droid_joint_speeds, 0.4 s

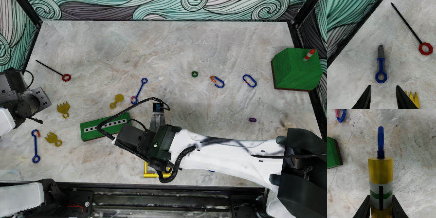R joints 70 103 67 -41 22 66, 189 15 63, 43 7 -90, 3 -100 -6, 28. L joints 17 81 36 -7 -10 -12, 320 435 66, 54 34 -77, 53 -85 0, 36. Camera -2 -18 698, 42 3 -91, 2 -100 -2

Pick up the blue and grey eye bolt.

[0.00, -0.01, -0.02, 0.02, -0.01, -0.01, 1.00, 0.00, 0.00, 0.00, -0.01, 0.00, 0.01, 0.59]
